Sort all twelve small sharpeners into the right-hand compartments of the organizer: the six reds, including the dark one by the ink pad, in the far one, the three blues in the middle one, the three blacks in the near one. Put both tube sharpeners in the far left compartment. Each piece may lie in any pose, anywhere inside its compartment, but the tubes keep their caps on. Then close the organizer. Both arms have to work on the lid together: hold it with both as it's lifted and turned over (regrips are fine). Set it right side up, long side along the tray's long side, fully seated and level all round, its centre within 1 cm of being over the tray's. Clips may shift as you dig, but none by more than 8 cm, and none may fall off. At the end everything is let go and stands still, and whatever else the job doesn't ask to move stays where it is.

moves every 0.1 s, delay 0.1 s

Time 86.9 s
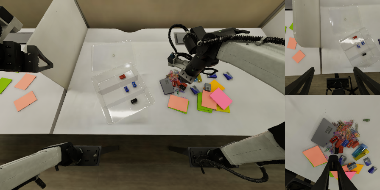C565 R544617321499599511567493573018 L415570304504588546600498494094

R455489491501515507490
R454490491500516508490
R453492491500516508490
R452494491499515508490
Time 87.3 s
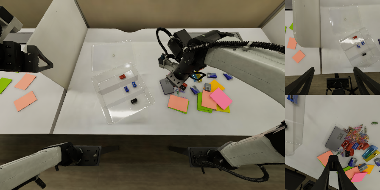C565 R531615317496599512575495566018 L415570304504588546600498494094

R451496490498515508490
R450499490497515508490
R450504490496515507490
R450508489495514506490
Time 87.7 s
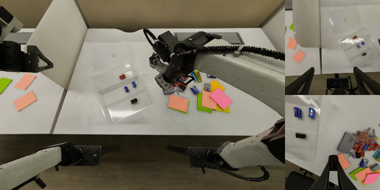C565 R517612312490599513582500558018 L415570304504588546600498494094

R450510489495513506490
R452509490496512505490
R455517491495511503490
R456524492495510501490
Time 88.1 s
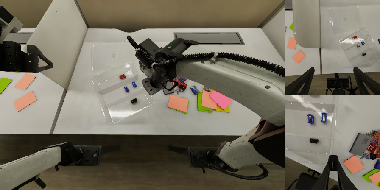C565 R504614307488599511586505551018 L415570304504588546600498494094

R468522496496508501490
R478529499495506498490
R484531504495505497490
R485532505495504497490
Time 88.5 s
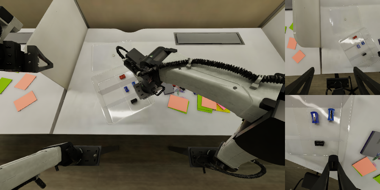C565 R498621304491599506589505546018 L415570304504588546600498494094

R487532504495503497490
R487527504496502498490
R487523504497501499490
R486521504498501499490
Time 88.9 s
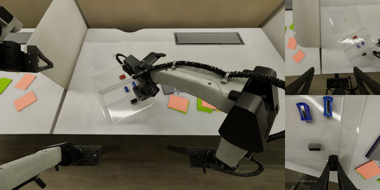C565 R497629304497600501590502544018 L415570304504588546600498494094

R487519504
R487515504
R487514504499501501490
R487516504499501500490
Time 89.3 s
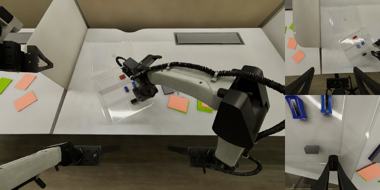C565 R498632304499600499590501544018 L415570304504588546600498494094

R487518504
R487519504498501500490
R487516504
R487513505
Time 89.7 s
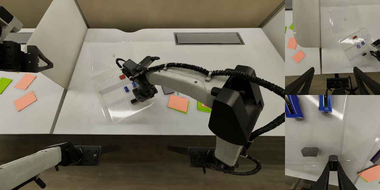C565 R497635304501600498590500544018 L415570304504588546600498494094

R487510504
R487509504
R487509504
R487509504
R487509504
R487509504
R487509504
R488509504
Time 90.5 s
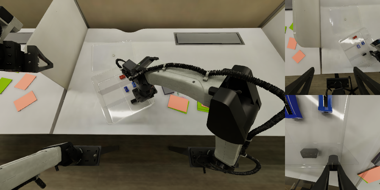C565 R497635304501600497590500544018 L415570304504588546600498494094

R490508503
R491506502
R491506502
R491506502
R491506502
R491506502
R491506502
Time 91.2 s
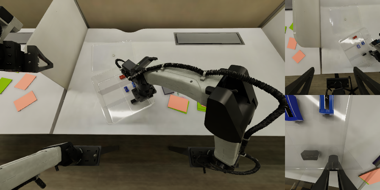C565 R496636305501600497590501543018 L415570304504588546600498494094

R492505501
R495503501
R497501501
R499500501
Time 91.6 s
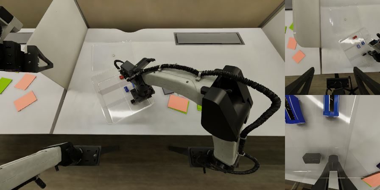C565 R495638305500600497590501543018 L415570304504588546600498494094

hold
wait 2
R500500501500500500514
R500500501500500500509
R500500501500500500506
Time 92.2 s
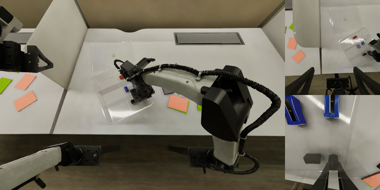C565 R494638305500600497590502543024 L415570304504588546600498494094

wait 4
R500490500502500501500
R500480500503500503500
R500461500507500507500
R500443500510500511500
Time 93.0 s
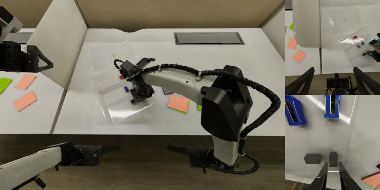C565 R494637305499600497590502543027 L415570304504588546600498494094

R503428501513499514500
R507424501514497514500
R518443504511491509517
R528463507509486503517
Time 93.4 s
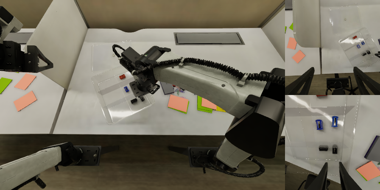C565 R493618307486598509589509545031 L415570304504588546600498494094

R540485511506480496509
R546495514506476492500
R547497515506472491500
R547495514506470491500
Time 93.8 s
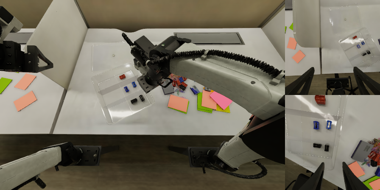C565 R502615312486598512581505558043 L415570304504588546600498494094

R546492514506469492500
R546491514506468492500
R546492513506468492500
R546494512506468492500
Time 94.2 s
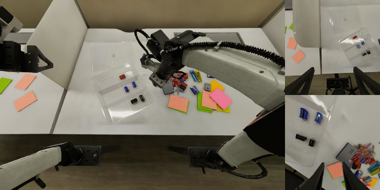C565 R515616319489599512564497577043 L415570304504588546600498494094

R545495511505468492500
R544494512505468492500
R544494513504468492500
R543496512504468492500
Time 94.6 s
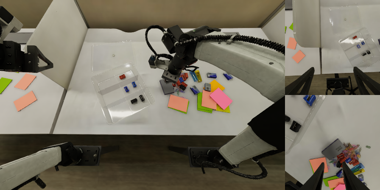C565 R528617325493599513541491591043 L415570304504588546600498494094

R543498513503468492500
R542500514503468492500
R541502515502468491500
R540503517502468491500
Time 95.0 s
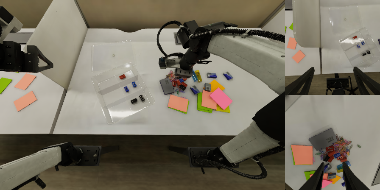C565 R542617331496599514515487598043 L415570304504588546600498494094

R537509518500470492500
R535511516499473493500
R525509510499479494500
R518511506498485496500
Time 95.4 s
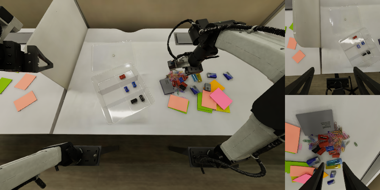C565 R554620337499599513491487599043 L415570304504588546600498494094

R513512504497489497500
R512514505497492497500
R512514504497494498500
R511508503498496498500
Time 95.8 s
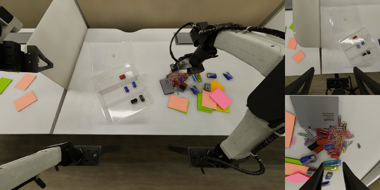C565 R557625338500600510481491598043 L415570304504588546600498494094

R509505503499497499500
R507504503499497499500
R508506502498498499500
R509508502498498499500
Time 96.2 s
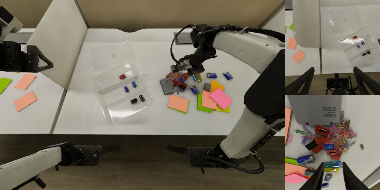C565 R558627339500600508479493597043 L415570304504588546600498494094

R509508501498498499500
R508506500
R506503500
R505501500
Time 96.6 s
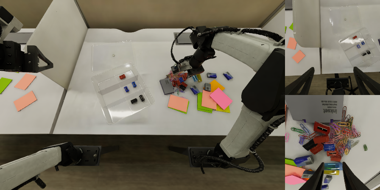C565 R559630340501600506478494597043 L415570304504588546600498494094

R505501500
R505501499
R504501499
R504501499
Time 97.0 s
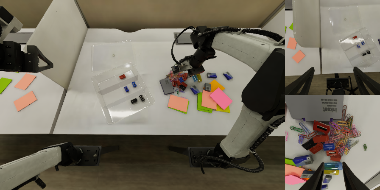C565 R560630340501600506477494597043 L415570304504588546600498494094

R503501499
R503501499
R503501499
R503501499
R503501499
R503501499
R503501499
R502501498
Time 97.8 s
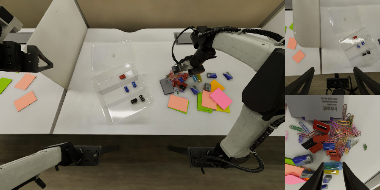C565 R560630340501600506477494597043 L415570304504588546600498494094

R502501498
R501501498
R501501498
R501501498
R501501498
R501501498
R501501498
R501501498
R501501498
R502508498497499499500
R503515497495498499500
R504520498494498499500
R505519499494499499500
R504512500496500499500
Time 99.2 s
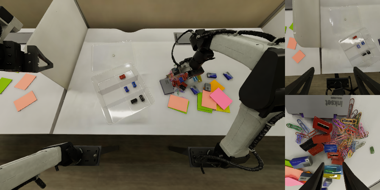C565 R561634339502600502475499597043 L415570304504588546600498494094

R502507502
R502508501498500499500
R502511501497500499500
R501511501497500499500
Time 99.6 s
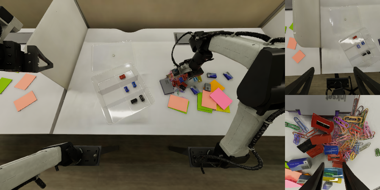C565 R562636339502600501475500597043 L415570304504588546600498494094

R501514500496500499500
R502517498495500499500
R502517497495500499500
R502516495495500499500
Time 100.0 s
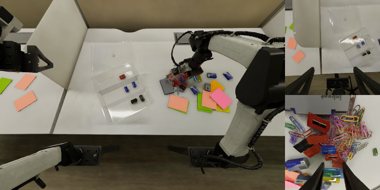C565 R562636341502600501475499597043 L415570304504588546600498494094

R502516494495501499500
R502516494494501499500
R502516494495501499500
R502516494495500499500
R502516494494500499500
R502516494494501499500
R502516494494501499500
R502516493494501499500
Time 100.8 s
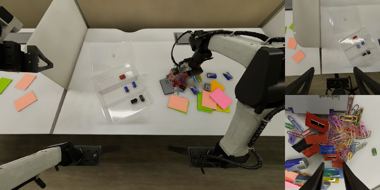C565 R562636341502600502475499597043 L415570304504588546600498494094

R502516492494500499500
R502516492494500499500
R502516492494501499500
R501521490493500498500
R501526487491500498500
R500529486490500498500
R500531485489500498500
R500532484489500498500
R500526486491500498500
R500521487493500498500
R501521487493500498500
R501521487492500498500
R501522487492500498500
R501522487492500498500
R501522487492500498500
R501522487492500498500
R501522487492500498500
R501522487492500498500
R501522487492500498500
R501522487492500498500
R501522487492500498500
R501522487492500498500
R501522487492500498500
R500500500500500500500
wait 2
R498501499
R498491499502500500500
R498480499504500501500
R501469501508501501500
R503457502511502501500
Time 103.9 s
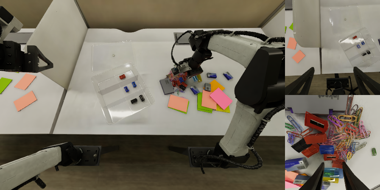C565 R562636342502600502475499597043 L415570304504588546600498494094

R507462505510503501507
R509471507508504501507
R509484506504504501500
R506491505502503500500
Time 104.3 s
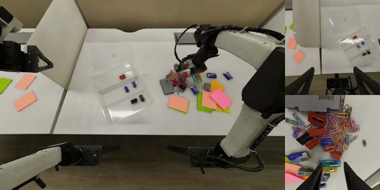C565 R564630342501600508477493597049 L415570304504588546600498494094

R502494505
R500497505
R500499505501502500500
R501502505500502500500
R501502505
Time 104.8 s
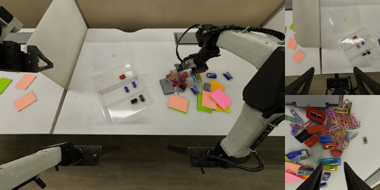C565 R565630343501600508478493597049 L415570304504588546600498494094

R501500505
R500497505
R499495505
R499495505
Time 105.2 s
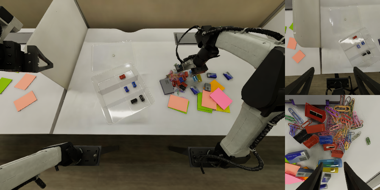C565 R565631343501600506479494598050 L415570304504588546600498494094

R499495505
R499495505
R499495505
R499496505
R499497504
R500499501
hold
